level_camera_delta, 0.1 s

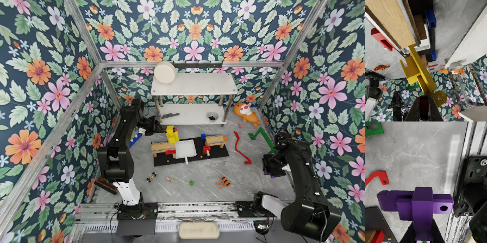R 424 745 275, -3 100 -3, 2 -3 -100, 17. L -116 688 490, 65 74 15, 0 -19 98, 13. Camera 908, 0 78 63, 100 0 0

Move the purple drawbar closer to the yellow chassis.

R493492507502472500483 L500500500500500500487
